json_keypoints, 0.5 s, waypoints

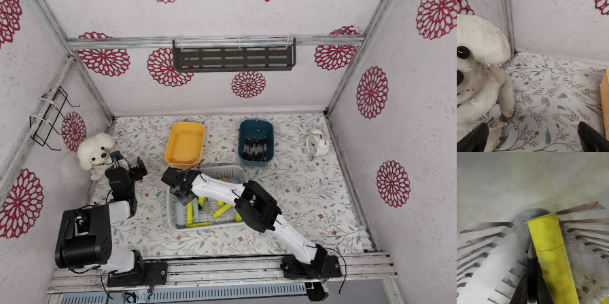R 301 148 17, 30 15 -94, 64 -76 8, 10. L 395 383 130, 91 27 -30, 29 -96 1, 92. Camera -113 1 951, 55 -3 -83, -4 -100 1
{"right": {"points": [265.3, 129.3, 129.9, 291.4, 159.1, 15.7, 310.4, 136.5, 18.0]}, "left": {"points": [285.5, 350.4, 166.4, 411.3, 329.5, 130.8, 378.8, 436.7, 129.1]}}

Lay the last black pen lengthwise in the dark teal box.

{"right": {"points": [263.4, 125.3, 148.0, 275.3, 133.4, 28.5, 288.4, 118.4, 30.5]}, "left": {"points": [285.5, 350.6, 166.6, 411.4, 329.8, 130.9, 378.7, 437.0, 129.4]}}
